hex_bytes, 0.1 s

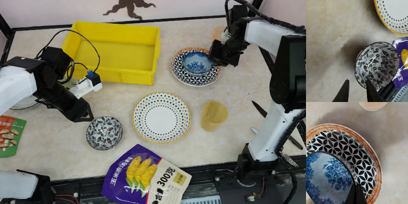R 233 639 551, -20 94 28, 93 28 -25, 3. L -207 615 313, 37 93 1, 71 -28 -65, 25. Camera 715, 0 86 51, 100 0 0

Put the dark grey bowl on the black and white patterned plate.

7F88068168098037FCFFF800800800800800800B91
